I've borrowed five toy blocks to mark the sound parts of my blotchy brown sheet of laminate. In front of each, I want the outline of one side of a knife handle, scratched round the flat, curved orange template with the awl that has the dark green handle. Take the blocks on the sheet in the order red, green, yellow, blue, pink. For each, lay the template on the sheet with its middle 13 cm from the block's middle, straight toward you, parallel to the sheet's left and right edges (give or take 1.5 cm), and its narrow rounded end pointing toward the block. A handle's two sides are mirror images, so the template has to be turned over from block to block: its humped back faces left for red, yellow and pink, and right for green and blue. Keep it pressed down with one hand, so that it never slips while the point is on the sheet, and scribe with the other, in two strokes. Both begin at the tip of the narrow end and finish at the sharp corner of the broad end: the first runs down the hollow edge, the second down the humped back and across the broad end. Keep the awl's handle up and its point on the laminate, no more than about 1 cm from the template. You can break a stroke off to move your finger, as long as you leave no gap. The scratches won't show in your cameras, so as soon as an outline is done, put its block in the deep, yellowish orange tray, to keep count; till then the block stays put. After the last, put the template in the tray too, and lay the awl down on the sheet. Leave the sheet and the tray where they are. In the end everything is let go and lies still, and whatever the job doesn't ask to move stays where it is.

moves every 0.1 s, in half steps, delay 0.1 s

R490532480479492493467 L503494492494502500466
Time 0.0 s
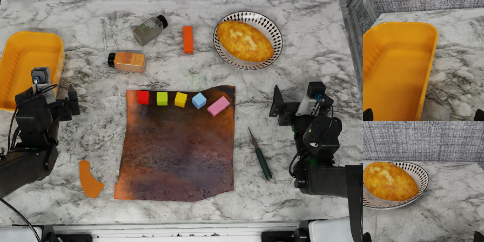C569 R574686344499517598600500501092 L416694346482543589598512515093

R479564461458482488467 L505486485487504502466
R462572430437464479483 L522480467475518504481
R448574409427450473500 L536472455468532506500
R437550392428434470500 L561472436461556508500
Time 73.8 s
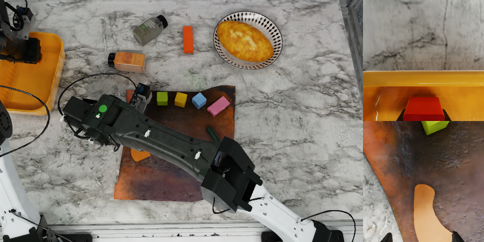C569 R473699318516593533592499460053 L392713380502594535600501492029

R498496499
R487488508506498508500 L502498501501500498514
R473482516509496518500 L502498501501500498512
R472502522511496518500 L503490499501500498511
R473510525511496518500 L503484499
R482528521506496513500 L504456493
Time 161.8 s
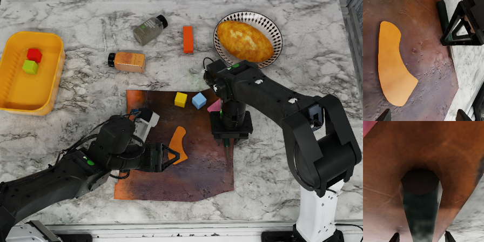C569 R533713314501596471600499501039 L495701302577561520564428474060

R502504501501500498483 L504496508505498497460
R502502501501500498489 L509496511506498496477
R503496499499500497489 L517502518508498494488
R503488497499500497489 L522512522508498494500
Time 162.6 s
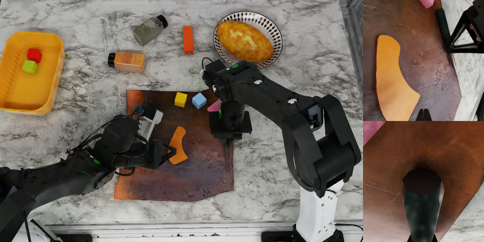C569 R532713314501596471600500502012 L497704306578558523562427471000

R461378567571488515490 L503552492491498508500
R444376580592484520490 L494550487488496511500
R430376582605484527490 L490546486487496513500
R424376582612486531490 L489544484487496513500
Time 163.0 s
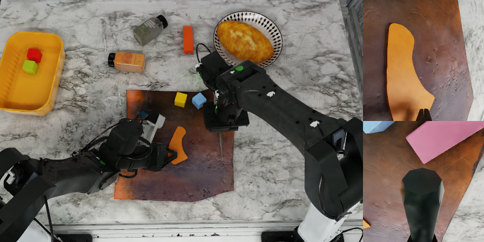C569 R525699320494600503599505512012 L498711305577560521564428473000

R423372580614490538490 L489540484487496513500
R421362577616494543490 L489538484490496511500
R422346575615498553490 L492532487490498511500
R421334571617500560490 L492532487490498509500
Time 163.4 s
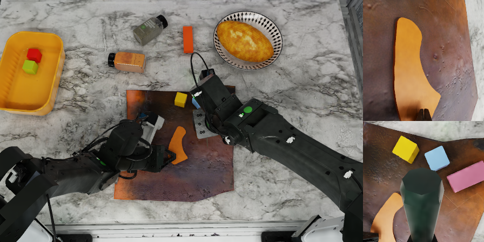C569 R516690323481589540597510524012 L497712304576562521565429475000

R428322562618506571490 L492532487490498509500
R434312554618508577490 L492532487490498509500
R442336542606510580490 L492532487490498509500
R453356533598512579490 L492530487490498509500
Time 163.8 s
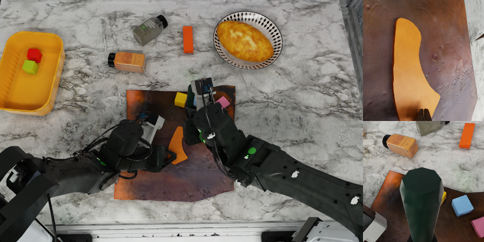C569 R506682326461557572592518535012 L497712305576561521565428474000

R464412520578510564490 L491530484490498511500
R473464506557506549490 L488528485490498511500
R485492495535502527490 L488526485490498511500
R494496494521500513490 L487526487490500509500
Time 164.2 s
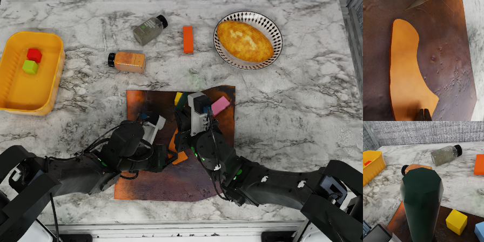C569 R499684327452525584587525542012 L498712305576561522564428474000

R499476496513500511490 L487526487490500509500
R502482494509500505490 L488526485490500509500
R503478497507502504490 L488526485490500511500
R500470500508502507490 L488526485490500511500
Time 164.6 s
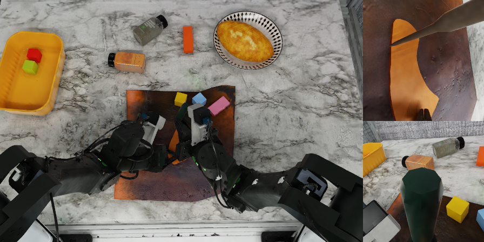C569 R500691323451525583587524544012 L498712305576561522564428474000

R500464506510504508490 L487526487490500509500
R499462510509504510490 L487526487490500509500
R498458512509504510490 L488526485490500509500
R498458512509504510490 L488526485490500509500
